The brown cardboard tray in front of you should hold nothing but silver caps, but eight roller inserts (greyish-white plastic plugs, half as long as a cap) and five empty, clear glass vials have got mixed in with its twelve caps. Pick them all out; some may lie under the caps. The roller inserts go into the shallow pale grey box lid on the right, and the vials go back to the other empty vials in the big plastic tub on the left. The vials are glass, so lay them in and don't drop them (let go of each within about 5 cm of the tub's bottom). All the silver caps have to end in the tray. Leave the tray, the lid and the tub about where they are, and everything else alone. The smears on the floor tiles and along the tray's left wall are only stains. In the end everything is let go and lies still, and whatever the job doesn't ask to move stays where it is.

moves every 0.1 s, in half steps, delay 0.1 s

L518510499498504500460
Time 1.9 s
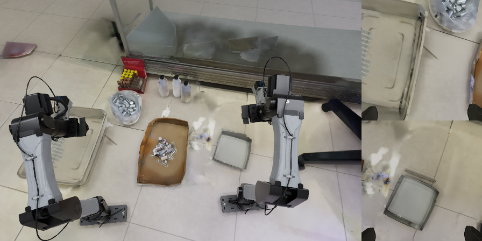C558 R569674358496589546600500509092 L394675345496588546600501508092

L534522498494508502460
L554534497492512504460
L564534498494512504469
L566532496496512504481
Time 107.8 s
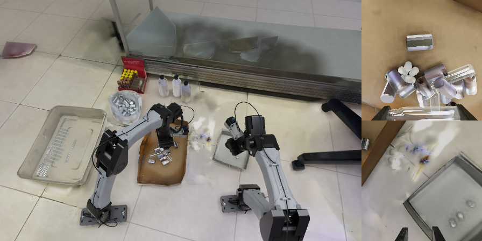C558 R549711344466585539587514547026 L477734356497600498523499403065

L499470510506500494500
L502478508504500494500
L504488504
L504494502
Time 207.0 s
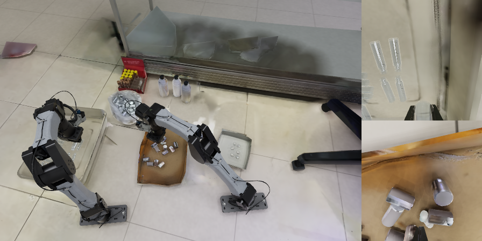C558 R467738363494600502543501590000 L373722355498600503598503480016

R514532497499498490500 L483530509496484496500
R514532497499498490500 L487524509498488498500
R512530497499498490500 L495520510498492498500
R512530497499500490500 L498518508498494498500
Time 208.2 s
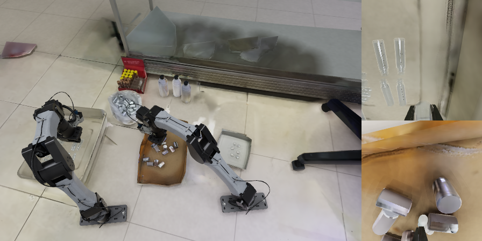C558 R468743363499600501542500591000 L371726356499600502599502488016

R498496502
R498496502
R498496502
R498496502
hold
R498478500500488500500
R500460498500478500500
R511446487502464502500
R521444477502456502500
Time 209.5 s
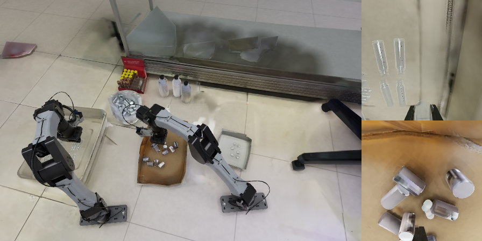C558 R471739361501600499519501598000 L371726356499600502599501488016

R490506505504482504500
R494512504502488502500
R498516500500492500500
R502522496498494498500
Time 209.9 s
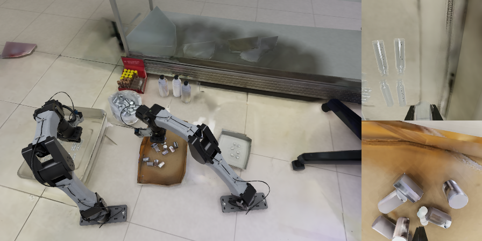C558 R468739362497600502507498600000 L371726356499600502599501488016

R506526494
R509528491496498494500
R509528491496500494500
R508522493
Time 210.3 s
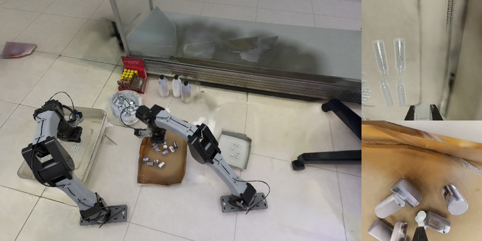C558 R468740363497600502506498600000 L371726356499600502599501488016

R508520493
R508516493
R508516493
R508516493
R508516493
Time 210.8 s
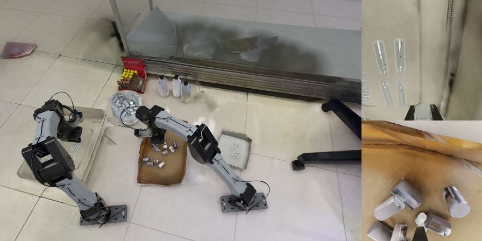C558 R468741363497600502505498600000 L371726356499600502599501488016

R506512494
R504508496
R502504498
hold
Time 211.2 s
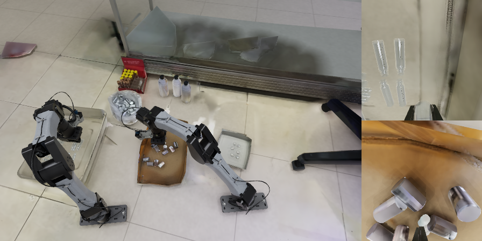C558 R469743362499600501505499600000 L371726356499600502599501488016

hold
hold
R504502500498510500500
R510506501496518498500
R510512503498516498500
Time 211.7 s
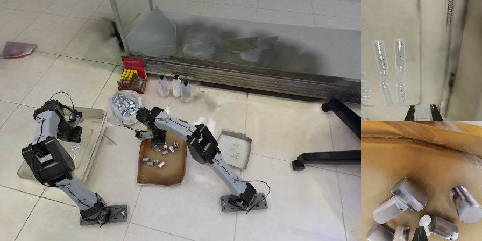C558 R469743362499600500507500600000 L371726356499600502599501488016

R508514502498512500500
R506514504500508500500 L502516500
R502506508500506502500 L500532500
R502500508 L502558496
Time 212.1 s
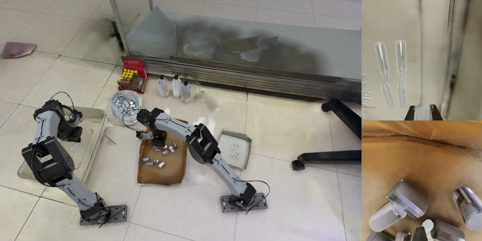C558 R470745361500600500511500599000 L370727357498600503599502488016

R502500508 L504576492
R502500506 L507566490
R504502504500504500540 L507562488
R506504504498504500540 L502562494
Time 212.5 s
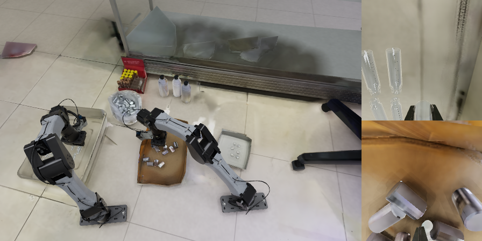C558 R469745361499600500511500599008 L370738357498600503599502488016

R506510504500504500523 L504556494
R504516504 L505546490
R506518502 L504522492
R506514500 L502508496
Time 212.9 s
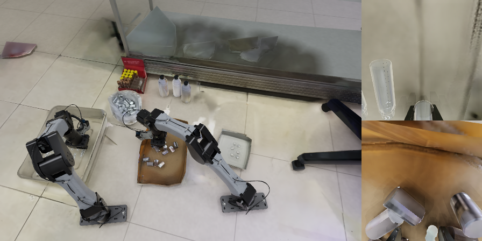C558 R469747362499600501512499599039 L371746356499600502599502488016

R502508504 L502502496
R500504504 L502502496
R500502504 L502502496500500500514
R500502504 L502502496500500500514
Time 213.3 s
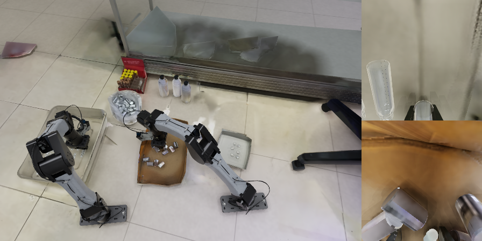C558 R469748361500600500512500599039 L371747356499600502599501488018

R500502504500502502467 L502480498506506496509
R500502504500502502467 L502458500512510493500
R502502502500502500486 L502428502521518487500
R504502500498502500494 L504400506527524486500
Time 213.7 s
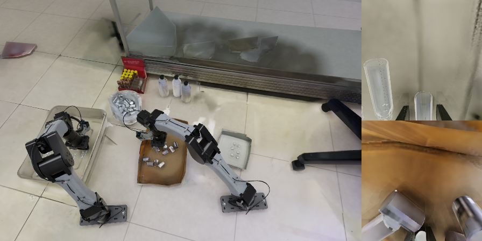C558 R469748362499600501512499599012 L371747356501600503599500487029

R504502500498502500494 L503400516529524488500
R504482498498500500494 L508388527537528488500
R504462498 L518380525541532486500
R504422498 L539372522545534485500
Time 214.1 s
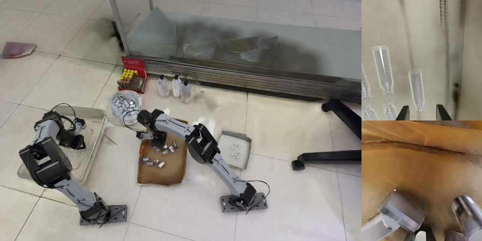C558 R469748362499600501512499599012 L372737354511599509597491479029

R496382506504500506490 L553370525549534483500
R515384509507498510490 L571386522547534483500
R538404508509498513490 L581400521545534483500
R546432501505498508490 L567424516535528486500
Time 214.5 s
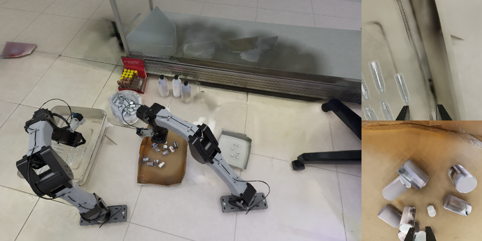C558 R473737360503600498513502599012 L379720355524593527592487463029

R530436504507496510490 L556448507525520489500
R512446503509494511490 L546468503517516491500
R510454499507492508490 L542474501512514493500
R508456498507494508490 L536474500512512495500
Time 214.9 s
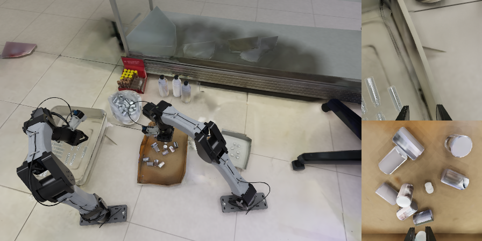C558 R479734360503600497515502599012 L385715356531589534588487455029

R502454502507494510490 L530476500510510497500
R498452506507494510490 L524476499508510498500
R496452506507494510490 L520478501508508500500
R494454506507494510490 L520480501508508500500
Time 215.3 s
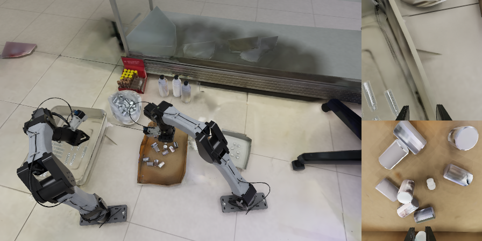C558 R481734360504600497515503599012 L386714356533588535587486453029

R494454504507494510490 L520480501506508500500
R494458504507496508490 L520480501506508500500
R496470502506498506490 L514482501506506500500
R498488502 L508486500
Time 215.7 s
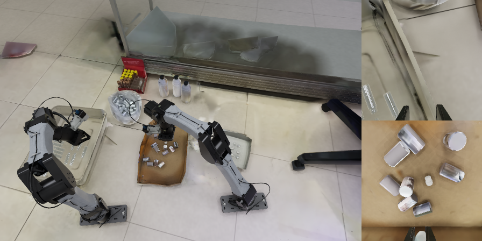C558 R480729360500600500513500599012 L388713356534587536586487451029

L504494500
hold
hold
hold
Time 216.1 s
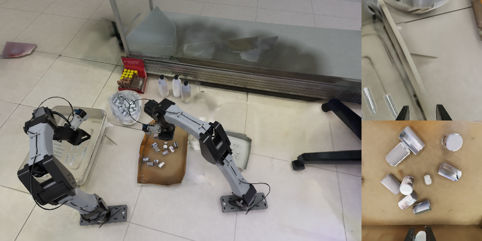C558 R480728360499600500512500599012 L389711356534586537586488450029

hold
R520500499
R542498499500498500490
R572494496
R586490497500494498490
R590492496500494498490
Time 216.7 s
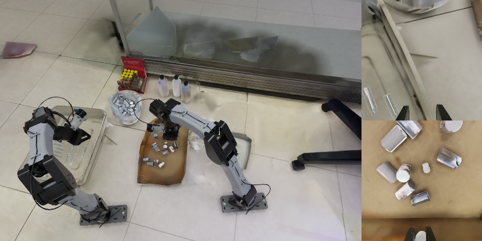C558 R487727360498600501513499599012 L389711356534586537586488450029

R562498494498492498490
R562504494498492496490
R571508492498492496490
R589508491496492496490
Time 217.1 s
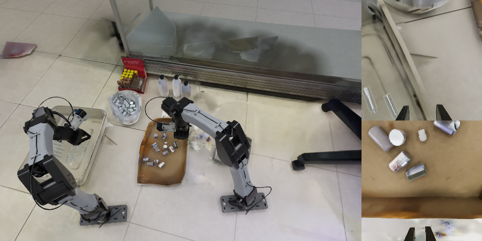C558 R499726360498600501511499599012 L389711356534586537586488450029

R568502496498494498490
R566504496498492498490
R571510492498492498490
R585510489496490496490
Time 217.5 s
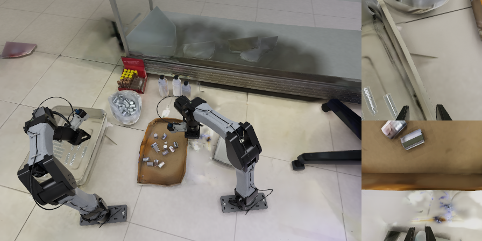C558 R509725361498600502510499600012 L389711356534586537586488450029

R565508492498492496490
R565508492498490498490
R573510492498490498490
R589512491496492496490
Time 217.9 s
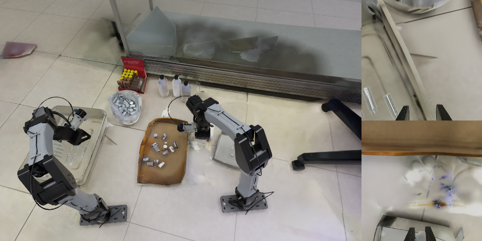C558 R522725360498600502507499600012 L389711356534586537586488450029

R565508492498492498490
R563510490496490498490
R571512490496490496490
R585514491496490496490
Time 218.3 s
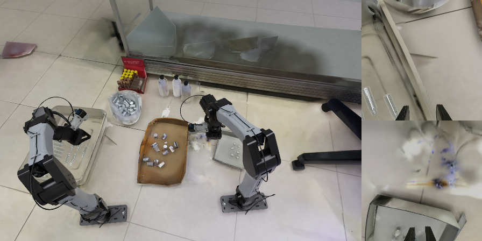C558 R534725360498600502506498600012 L389711356534586537586488450029

R563512492496490498490
R559526490496488498490
R563542490496488498490
R575552487494490498490
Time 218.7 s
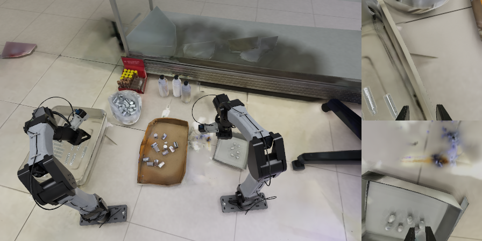C558 R544725360498600503504497600012 L389711356534586537586488450029

R551538485492490498490
R531552486494488498490
R519572489496488498490
R519578483492492498490
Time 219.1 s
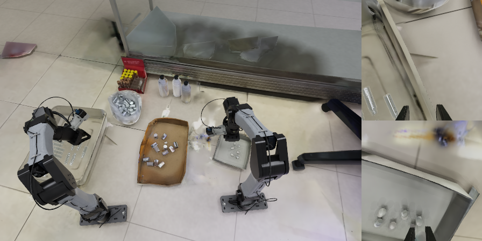C558 R554733361498600505501495600012 L389711356534586537586488450029

R515572479488494497490
R509568481486496497490
R505554478486496497490
R505540478486498497490
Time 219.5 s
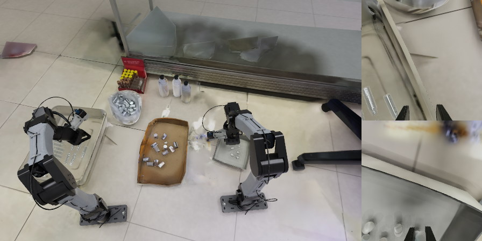C558 R555740361498600506499494600012 L389711356534586537586488450029

R505528480488498497515
R505526482488500497515
R503506482488498497512
R503484482488498497500
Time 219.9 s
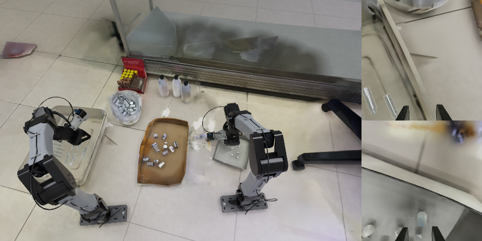C558 R555741361498600505497495600026 L389711356534586537586488450029

R479444491492496500500
R453408509
R427418522508496500500
R413444521510498503500
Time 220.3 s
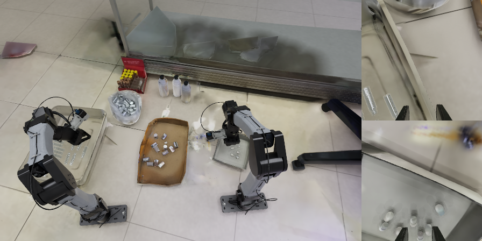C558 R554736357499600496495503600026 L389711356534586537586488450029

R411470513
R440484504
R438496506498506500500
R430502504496506498500
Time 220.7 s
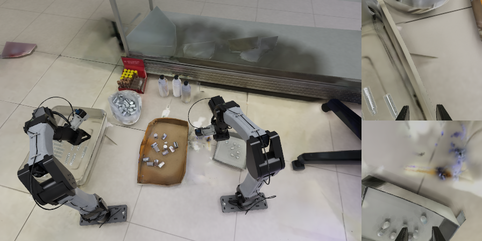C558 R540728360498600503491497600026 L389711356534586537586488450029

R412502505496502498500
R436500504
R438500506498506500500
R430500506498506498500
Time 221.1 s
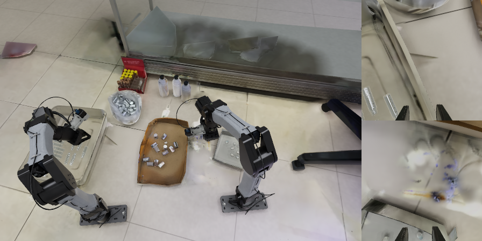C558 R528728361498600502489498599026 L389711356534586537586488450029

R412502505
R434504502
R438504504498506498500
R430502506498504498500
